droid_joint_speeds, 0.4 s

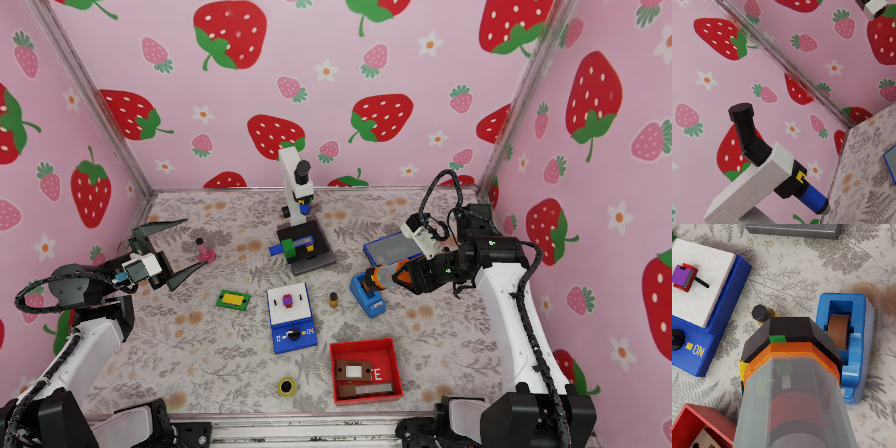R joints -3 71 71 -67 -36 -26, 266 -220 230, 34 58 -74, 57 -76 -32, 58. L joints 14 66 35 64 78 15, 271 205 342, 40 -91 12, -58 -35 -73, 84. Camera -141 -67 884, 64 -1 -77, -2 -100 -1

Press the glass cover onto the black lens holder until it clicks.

[-0.18, 0.26, 0.18, -0.18, 0.43, 0.21, 0.82, 0.00, 0.03, 0.00, 0.06, 0.02, -0.05, 0.11]
